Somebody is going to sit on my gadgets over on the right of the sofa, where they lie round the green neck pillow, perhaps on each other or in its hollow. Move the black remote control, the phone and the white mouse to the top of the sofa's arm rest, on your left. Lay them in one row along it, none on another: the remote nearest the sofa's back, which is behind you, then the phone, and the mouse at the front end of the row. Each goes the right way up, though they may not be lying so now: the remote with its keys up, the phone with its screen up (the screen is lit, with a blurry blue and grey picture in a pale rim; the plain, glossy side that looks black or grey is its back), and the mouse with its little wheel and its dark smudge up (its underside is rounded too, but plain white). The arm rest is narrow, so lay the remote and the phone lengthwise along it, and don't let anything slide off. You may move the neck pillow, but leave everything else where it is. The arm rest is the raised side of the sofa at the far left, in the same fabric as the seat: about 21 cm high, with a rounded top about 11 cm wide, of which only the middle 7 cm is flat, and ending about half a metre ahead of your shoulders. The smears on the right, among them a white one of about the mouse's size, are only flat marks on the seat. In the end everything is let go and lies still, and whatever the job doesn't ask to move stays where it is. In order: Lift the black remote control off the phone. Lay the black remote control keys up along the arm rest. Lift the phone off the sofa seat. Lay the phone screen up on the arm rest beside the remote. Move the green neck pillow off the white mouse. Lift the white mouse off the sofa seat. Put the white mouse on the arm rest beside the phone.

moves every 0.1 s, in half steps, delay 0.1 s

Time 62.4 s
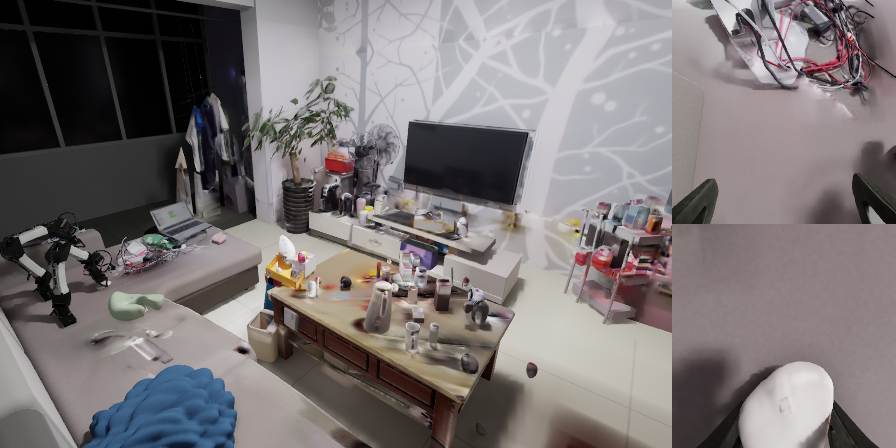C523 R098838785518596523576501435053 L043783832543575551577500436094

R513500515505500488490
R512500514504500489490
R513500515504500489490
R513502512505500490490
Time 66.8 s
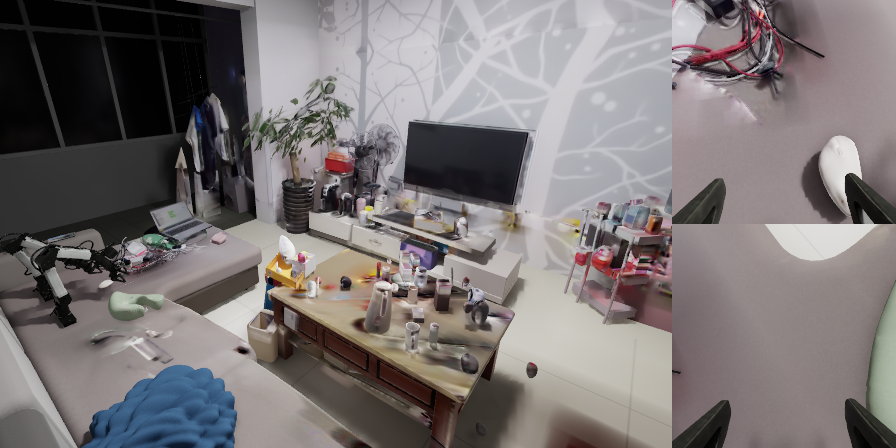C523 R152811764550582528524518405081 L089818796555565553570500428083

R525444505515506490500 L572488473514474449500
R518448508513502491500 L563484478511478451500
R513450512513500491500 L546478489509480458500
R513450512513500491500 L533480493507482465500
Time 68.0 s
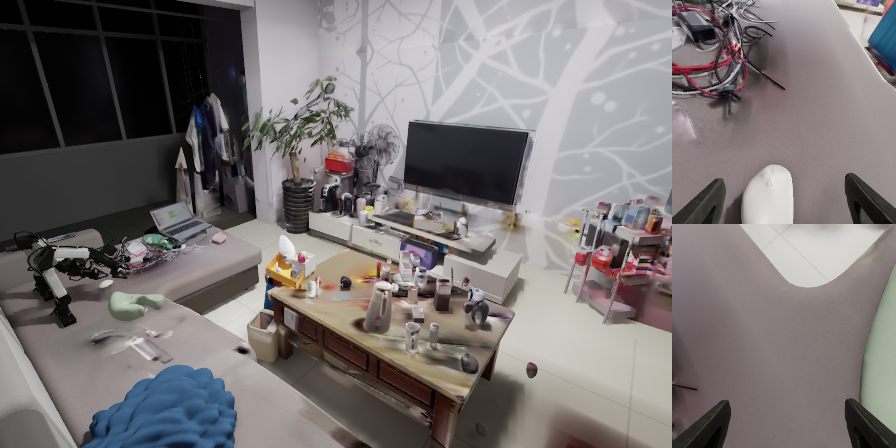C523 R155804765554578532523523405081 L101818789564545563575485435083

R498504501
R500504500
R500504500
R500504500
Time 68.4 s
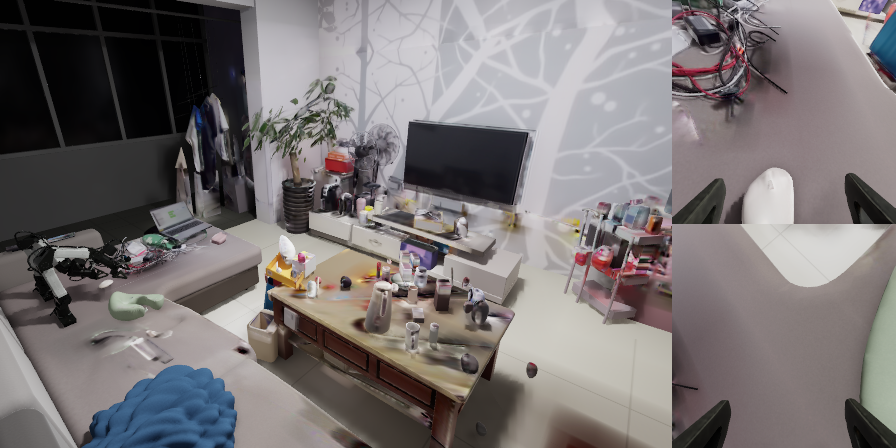C523 R155804765554578532523523405081 L102818789563544564575484436083

R500504500
R500504500
R500504500
R500504500 L500506500500502503500
R500504500 L499510498500502506500
L500520497499502508500
L499528496499502511500
L498536494499502514500
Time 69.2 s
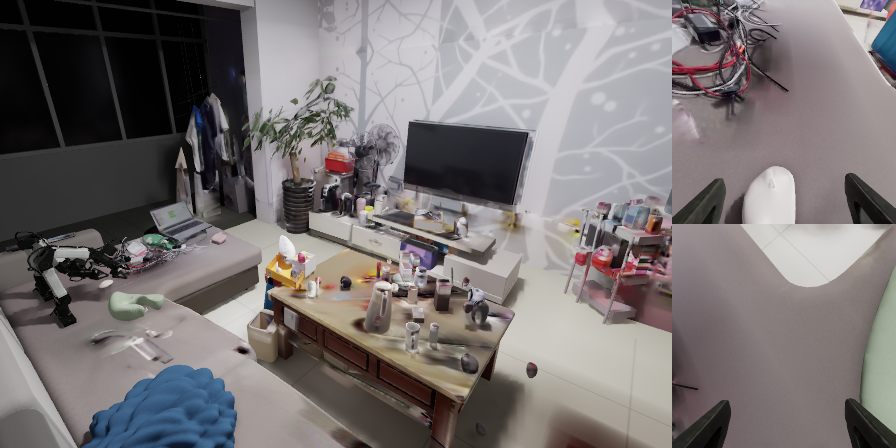C523 R155804765554578532523523405081 L101820789562545564576486436083

R500504500 L498538494497500515500
L498542494499500517500
L496546495497500518500
L496546495498500520500
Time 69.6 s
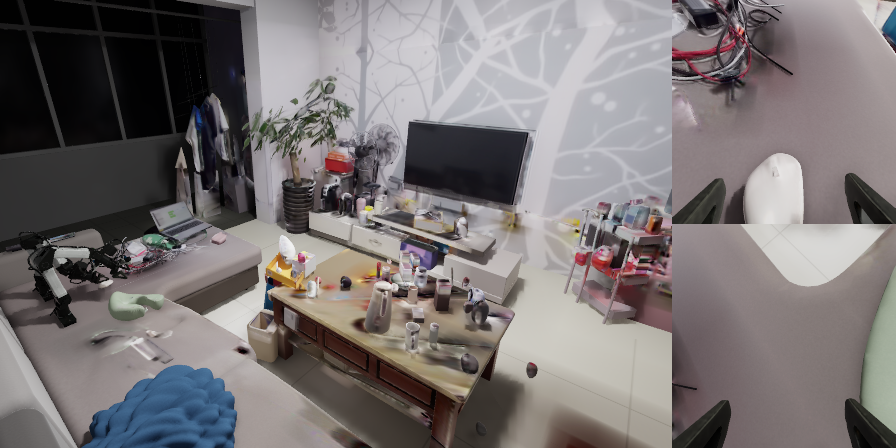C523 R155804765554578532523523405081 L100827788559551563576492436083

L497542497498498520500
L497536497499500517500
L499530498499500514500
L497522500500500513500
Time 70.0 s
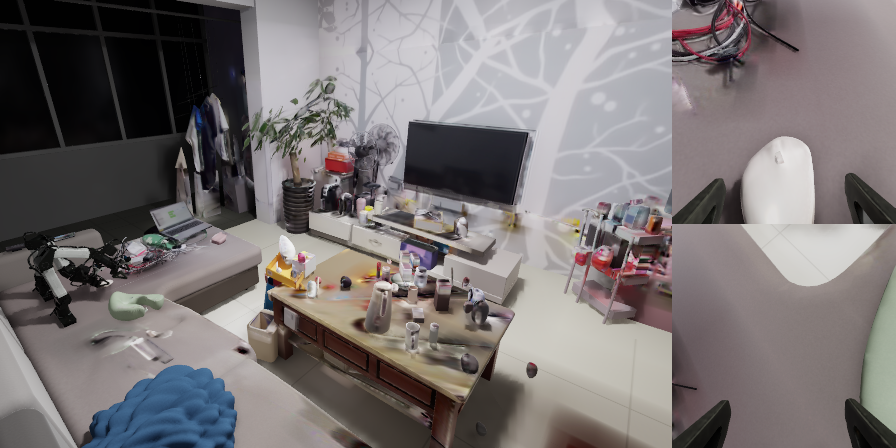C523 R155804765554578532523523405081 L099834788555555563577497436083

L497518500501500510500
L500510500499500508500
L500506500501500507500
hold
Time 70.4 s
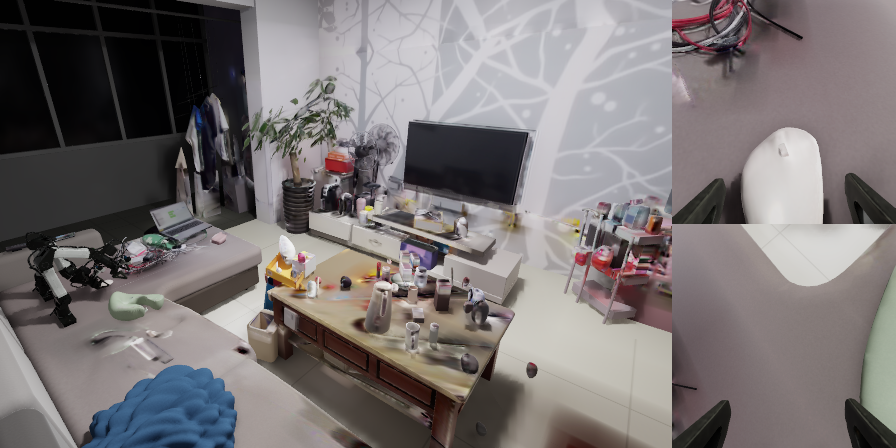C523 R155804765554578532523523405081 L099836788553557563577499436083

hold
hold
hold
hold
hold
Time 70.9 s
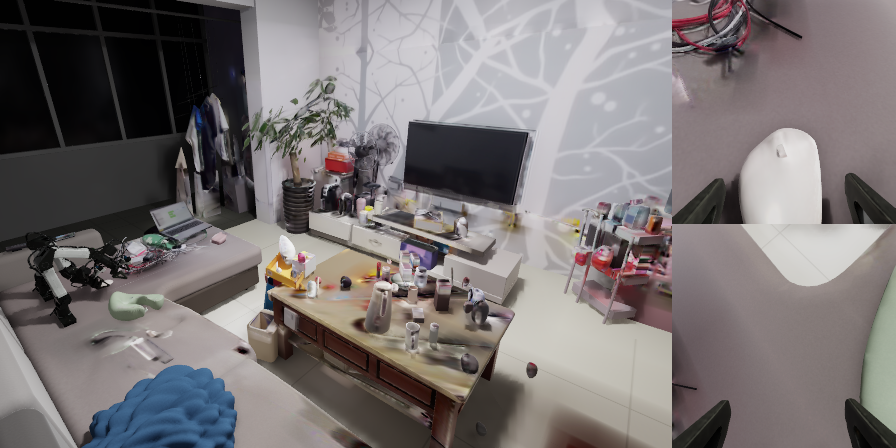C523 R155804765554578532523523405081 L099836788552557563577500436083

L498504501
hold
hold
hold
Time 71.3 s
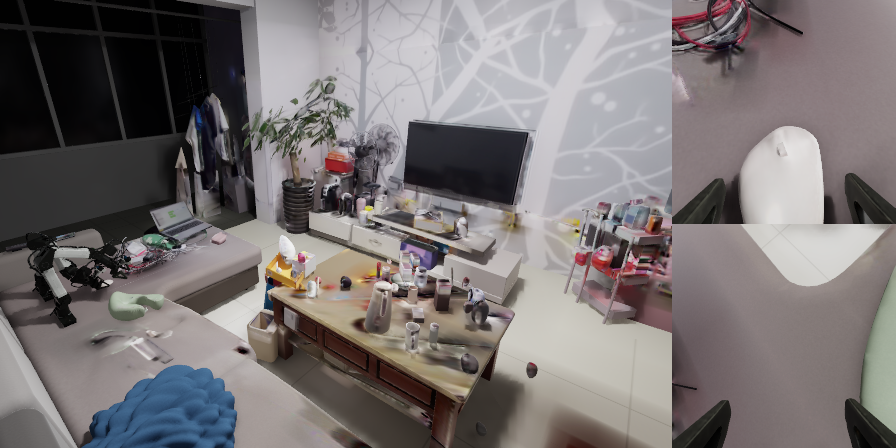C523 R155804765554578532523523405081 L099837788551558563577502436083

hold
L500498500499500498460
L500498500499500498460
L500498500499500498460
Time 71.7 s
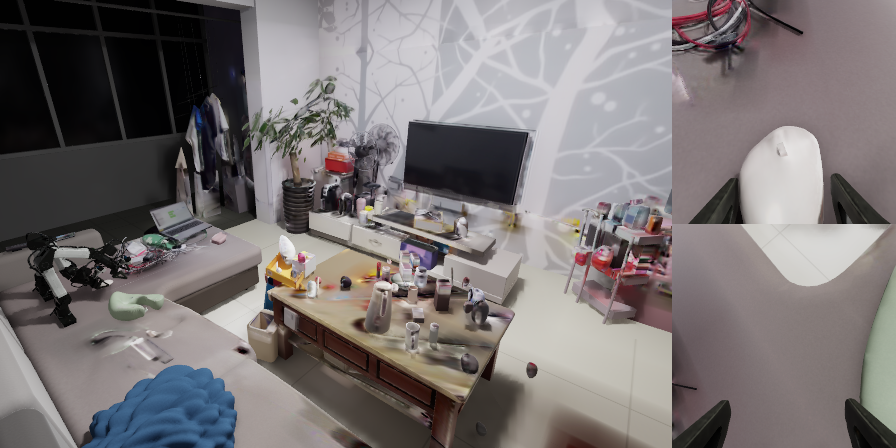C523 R155804765554578532523523405081 L099837788551558563577502436053

L500498500499500498460
L500498500499500498460
L500498500499500498460
L503492500500500497490
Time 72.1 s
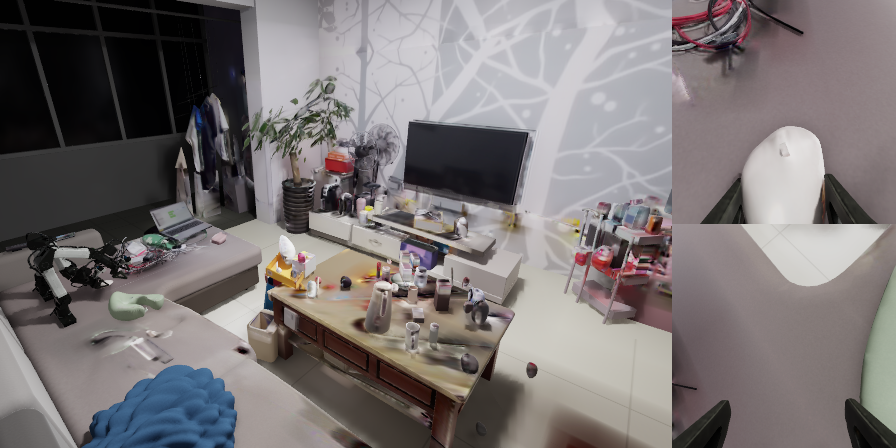C523 R155804765554578532523523405081 L099837788551558563577502436053

L503484500500500494490
L506470500499500490490
L508454501500500484490
L512432508499500480490
L511418516499500477490
L503404529500500479490
L498394541500500482490
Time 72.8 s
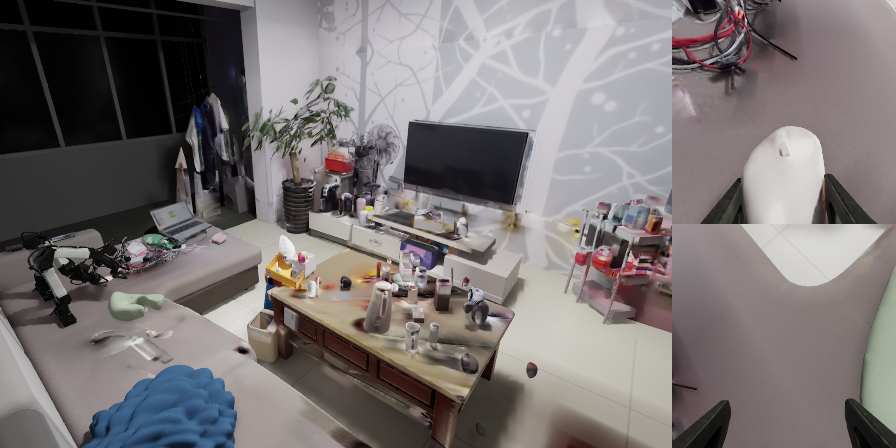C523 R155804765554578532523523405081 L100826789557552563577493437053

L488388557501502486490
L483384567501504492490
L474390583502506499490
L465398591501510507490
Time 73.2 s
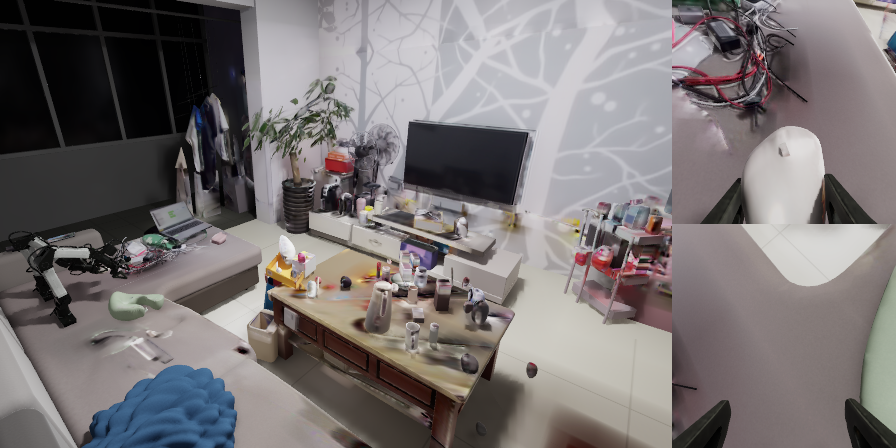C523 R155804765554578532523523405081 L097808802557548566579487441053

L447414601500512516490
L437426604498516520490
L425440606497520524490
L422448606495524522490
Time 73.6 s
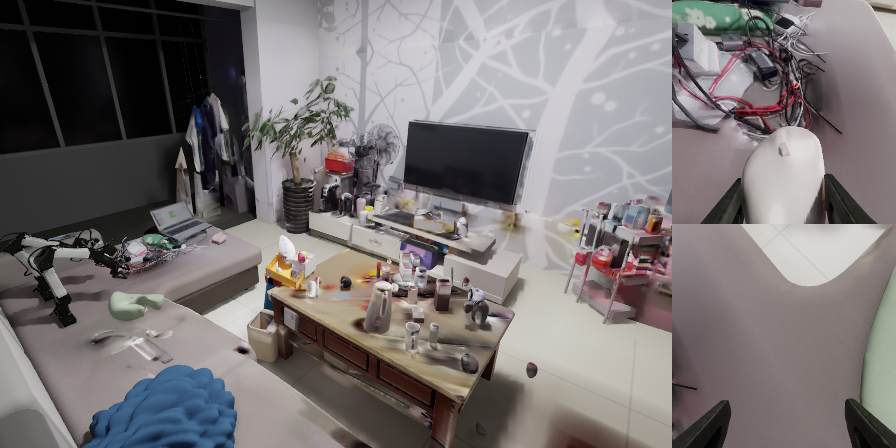C523 R155804765554578532523523405081 L084796824550553569583492445053

L418454604494526521490
L420456603494528518490
L421462602495530515490
L421466602495532512490
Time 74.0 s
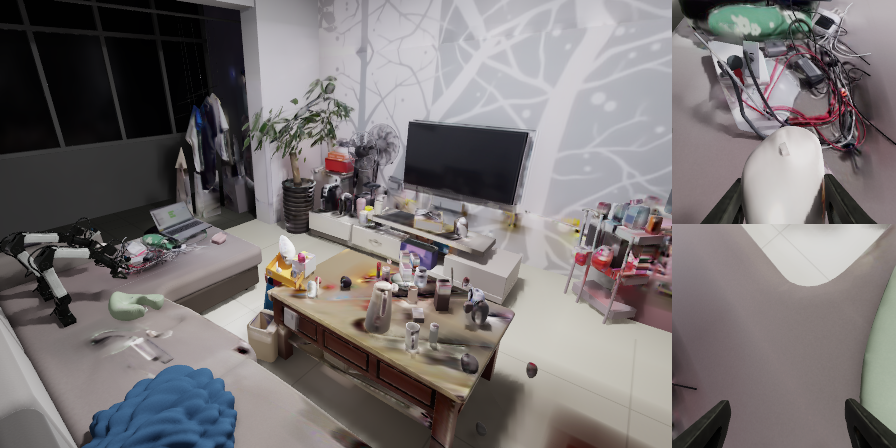C523 R155804765554578532523523405081 L065789846543560567585499447053

L417458600495530507490
L416448598498530501490
L413442595503530497490
L409442591505528496490
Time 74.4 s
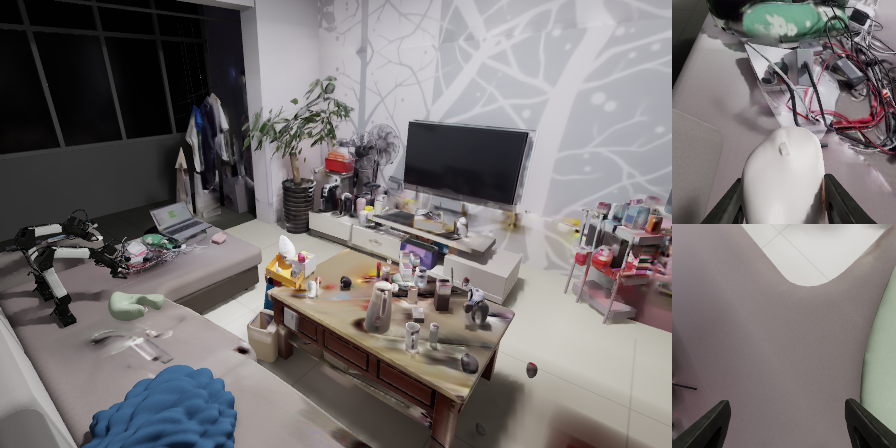C523 R155804765554578532523523405081 L045782866542565564583501445053

L410448585505526493490
L411452584506524492490
L413460580508524491490
L416468580509522489490
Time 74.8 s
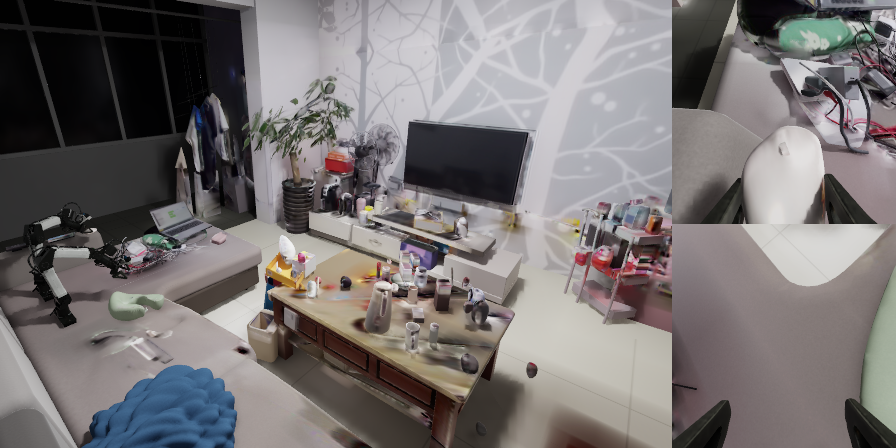C523 R155804765554578532523523405081 L026775884543563565582502443053

L422480575509520489490
L429490568509520489490
L443504559508520491490
L453512553506518492490
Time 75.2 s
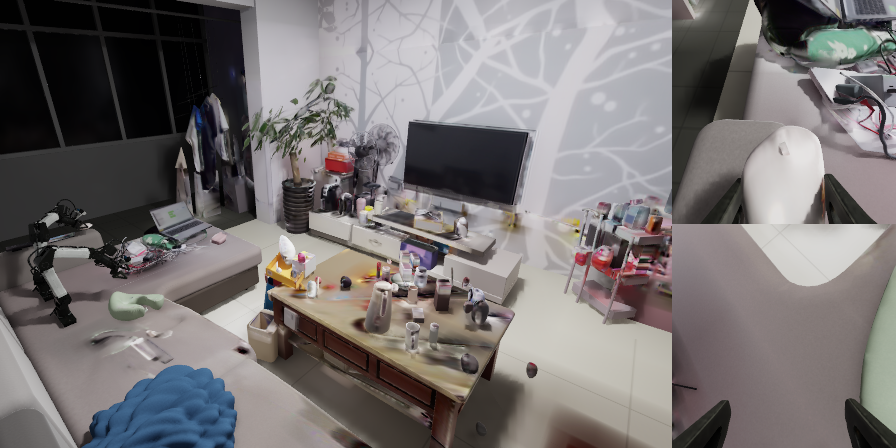C523 R155804765554578532523523405081 L009773898545560566581503442053

L470522544503516492490
L478526539503516492490
L488528529502514490490
L490528522499512490490
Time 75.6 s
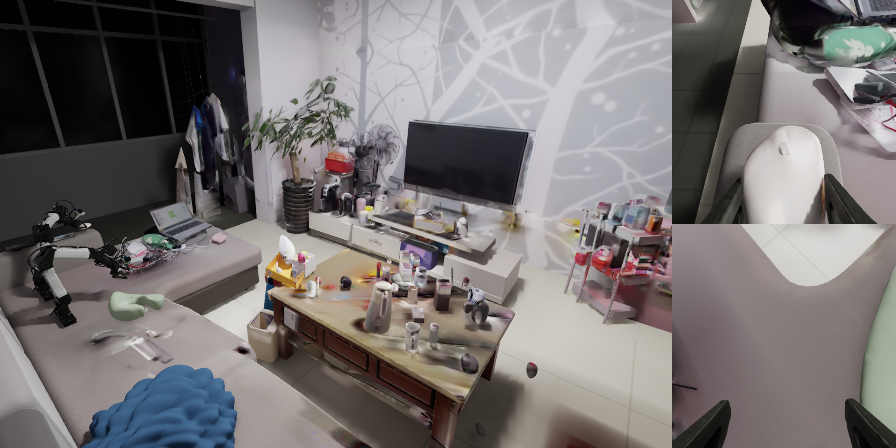C523 R155804765554578532523523405081 L003778907547559566580504440053

L496524511499512490490
L502520506499512490490
L507516502499512490490
L507512502502510490490
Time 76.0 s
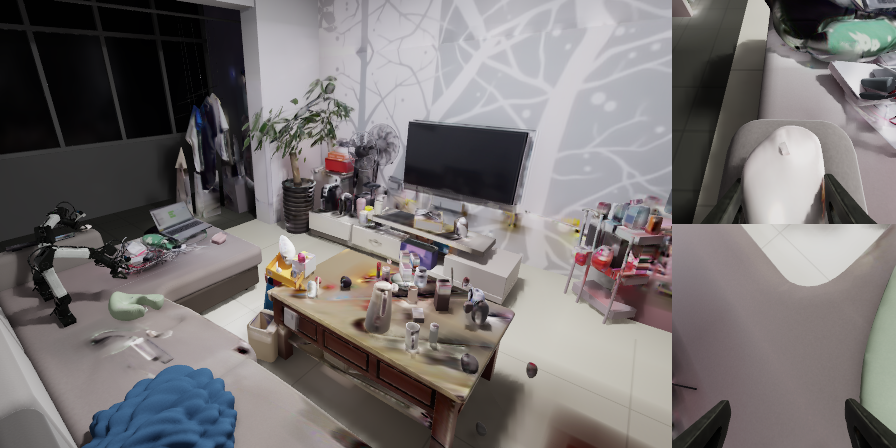C523 R155804765554578532523523405081 L001782908548561563580501439053

L507508502502510490490
L508508501502510490490
L508506501502510490490
L508506501502510490490
L508506501502510490490
L507504499502510490490
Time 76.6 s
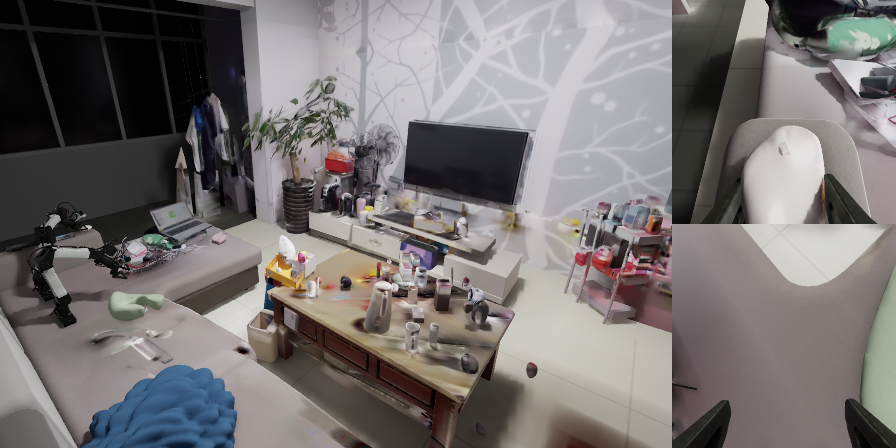C523 R155804765554578532523523405081 L002783908549561563579500439053

L506500500503508492490
L504498499503506495490
L504498499
L504498499
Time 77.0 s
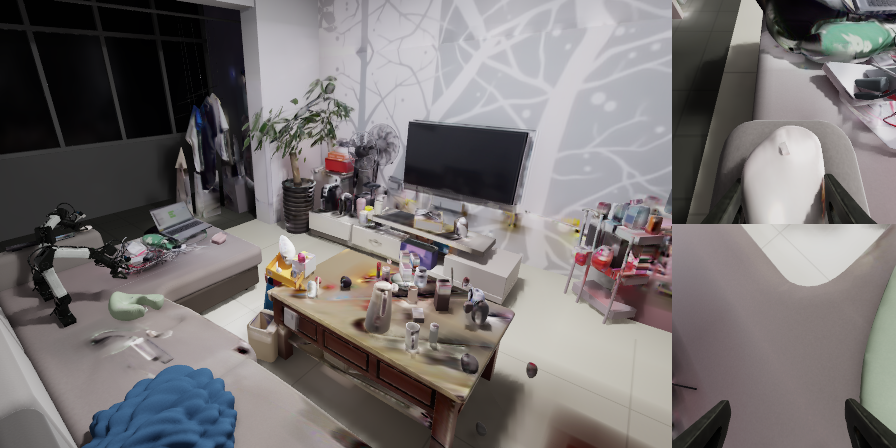C523 R155804765554578532523523405081 L002783908552559562577498436053

hold
hold
hold
hold
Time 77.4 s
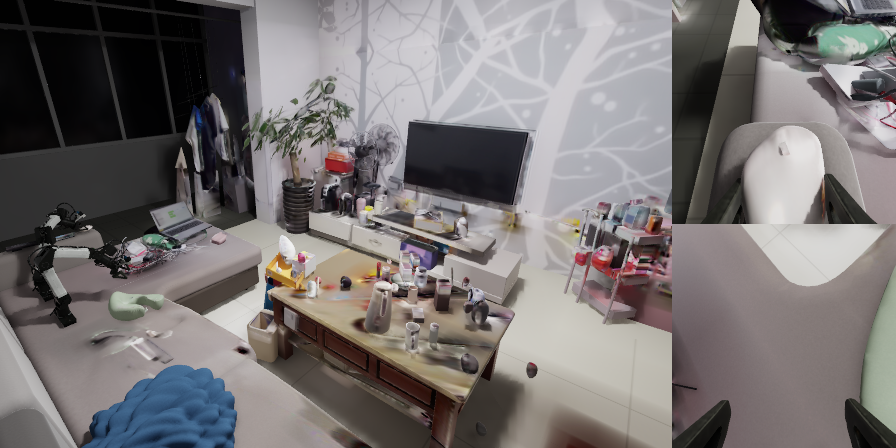C523 R155804765554578532523523405081 L002783908553558562577498436053

L498502501500498500540
L498500501500498500540
L500496503501498502535
L498492501
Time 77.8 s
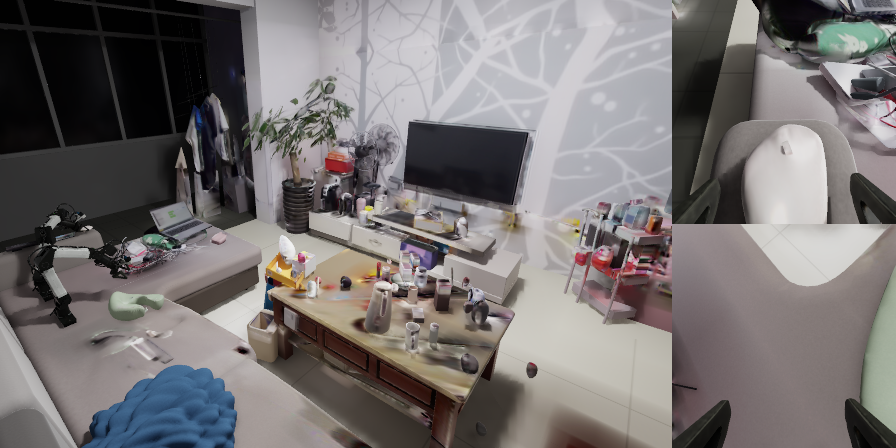C523 R155804765554578532523523405081 L002784908553558561577497436092

L498494501
L498494501
L500494500
L500494500
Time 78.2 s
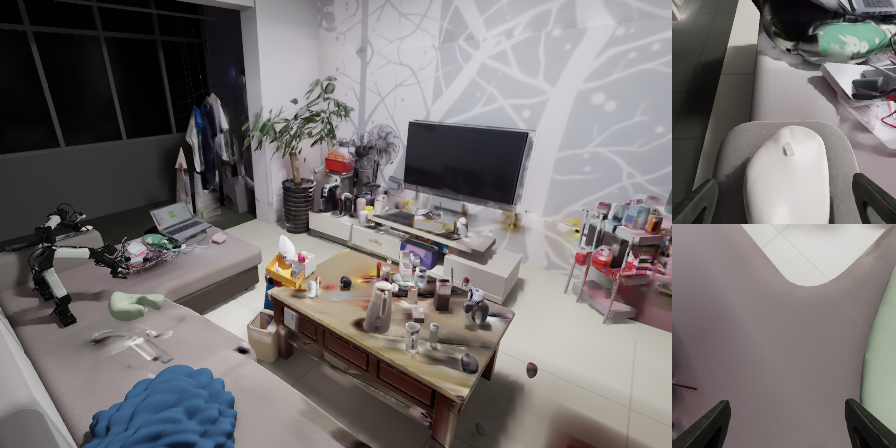C523 R155804765554578532523523405081 L002784909553558561577498436094

L500490500
L500486500503498500500
L498476501505498503500
L498468501508500503500
L498454501511500504500
L498438501515500505500
L500426497518500506500
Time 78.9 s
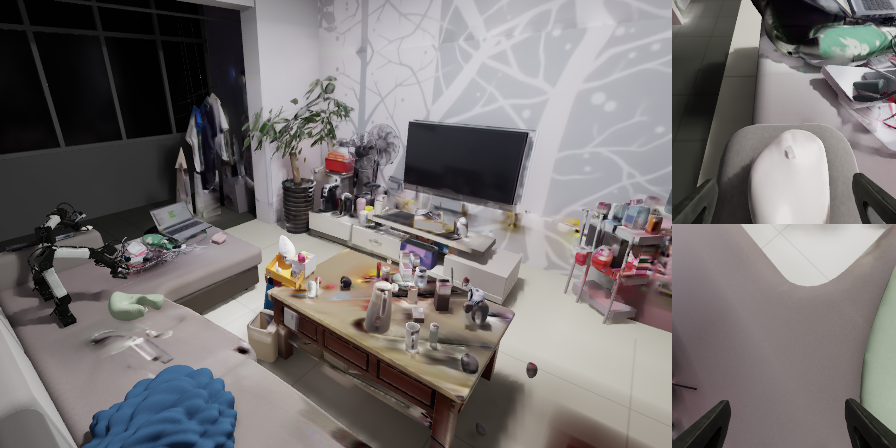C523 R155804765554578532523523405081 L002780909553556564577502436094

L502424493518500506500
L510418484518500506500
L518398474524500506500
L530388461525498508500
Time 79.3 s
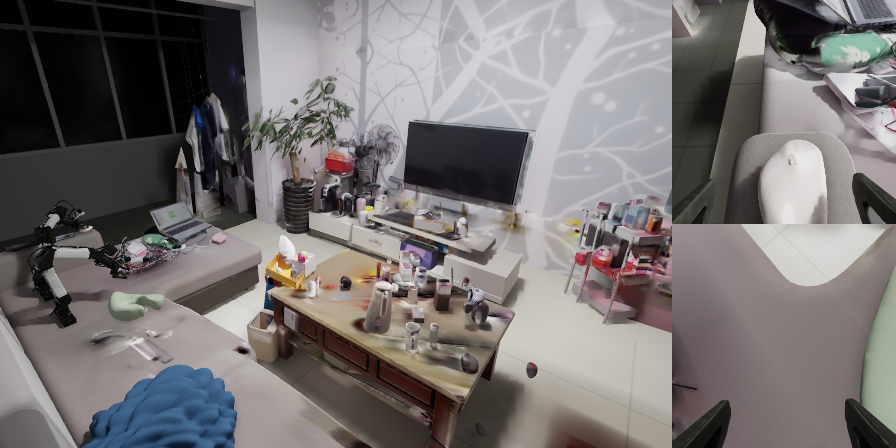C523 R155804765554578532523523405081 L002775909552554567577506436094

L538394455525498508500
L547414457522498507500
L556434460519500507500
L554454462514498504500
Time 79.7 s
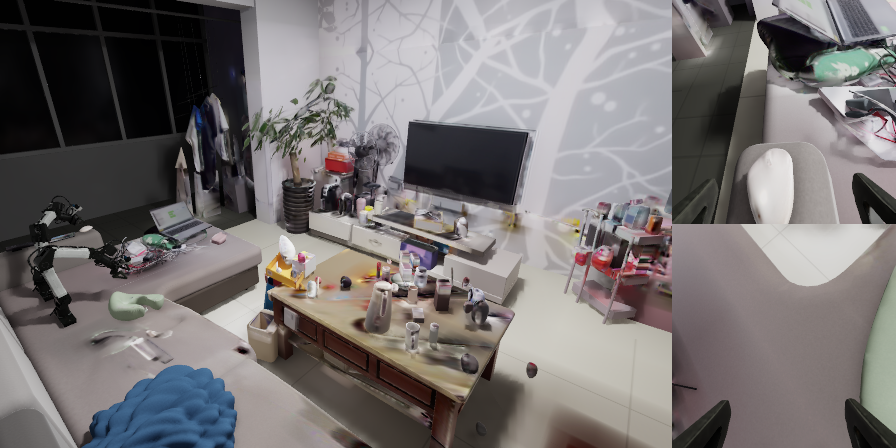C523 R155804765554578532523523405081 L009762900551549571576513436094

L550464463511498504500
L544470468511496504500
L539472472510496505500
L530474480508496503500
